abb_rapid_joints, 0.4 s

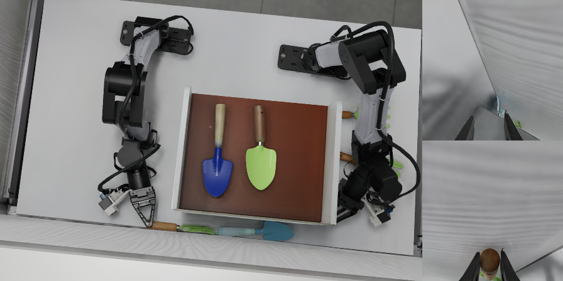R joints 2 139 52 86 -20 83, 523 -151 64, 92 38 0, 5 -11 -99, 21. L joints 27 108 50 13 40 -60, 430 329 65, 78 -31 -54, 51 -17 84, 31. Camera 484 9 1367, -15 -2 -99, -16 99 0
T_ROB_R: MoveAbsJ [1.8,138.6,51.9,86.2,-20.4,82.7], vmax, fine, tool0;
T_ROB_R: g_MoveTo 21.5;
T_ROB_L: MoveAbsJ [27.2,107.6,50.0,12.9,39.8,-60.1], vmax, fine, tool0;
T_ROB_L: g_MoveTo 30.7;

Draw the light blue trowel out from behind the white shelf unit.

T_ROB_R: MoveAbsJ [1.7,138.8,51.5,86.3,-21.2,82.4], vmax, fine, tool0;
T_ROB_R: g_MoveTo 0.0;
T_ROB_L: g_MoveTo 30.3;
